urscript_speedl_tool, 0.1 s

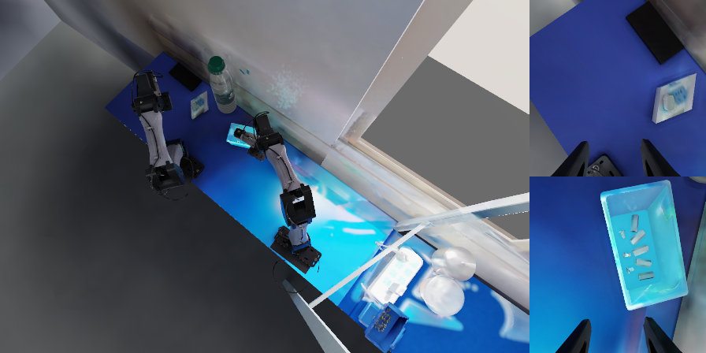R -37 1237 425, -29 93 24, 44 -9 89, 50. L -414 1165 586, -13 88 46, 97 1 26, 49. Camera 1348, 0 97 24, 100 0 0

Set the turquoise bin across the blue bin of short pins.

speedl(in_tool([0.000, -0.002, 0.028, 0.08, 0.03, -0.16]), a=5) # right
rq_move(116) # right
speedl(in_tool([0.000, 0.000, 0.000, 0.00, 0.00, 0.00]), a=5) # left
rq_move(118) # left
